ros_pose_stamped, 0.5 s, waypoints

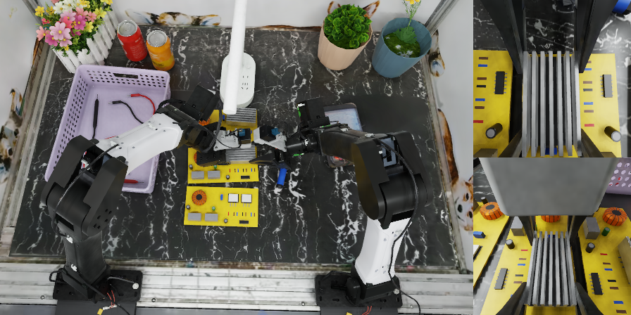R 334 -56 31, -8 90 -44, 100 9 0, 44. L 330 16 30, 1 -51 -86, -100 -5 2, 44. Camera -2 -3 895, 35 -1 -94, 2 -100 2
right_pose: {position: {x: 0.3342, y: -0.0558, z: 0.0309}, orientation: {x: -0.572, y: -0.625, z: -0.357, w: 0.393}}
right_gripper: {position: 0.0444}
left_pose: {position: {x: 0.3300, y: 0.0155, z: 0.0298}, orientation: {x: 0.702, y: -0.661, z: 0.186, w: 0.190}}
left_gripper: {position: 0.0445}

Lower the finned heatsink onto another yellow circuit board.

right_pose: {position: {x: 0.3342, y: -0.0582, z: 0.0285}, orientation: {x: -0.573, y: -0.630, z: -0.352, w: 0.390}}
right_gripper: {position: 0.0000}
left_pose: {position: {x: 0.3325, y: 0.0143, z: 0.0257}, orientation: {x: 0.703, y: -0.659, z: 0.189, w: 0.188}}
left_gripper: {position: 0.0024}
